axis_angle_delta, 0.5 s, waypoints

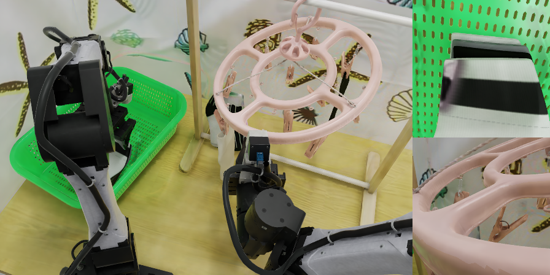R 221 31 232, 98 21 7, 20 -98 3, 16. L 276 366 80, -2 -1 -100, -15 -99 1, 90. Camera -222 12 780, 62 14 -77, 24 -97 1

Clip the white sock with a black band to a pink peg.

right position: 0.8 1.8 0.2; rotation: 0.88 -0.13 -0.45 1.0; gripper: 3.6
left position: 0.0 -0.1 0.0; rotation: -0.33 0.92 0.20 0.4; gripper: 9.2
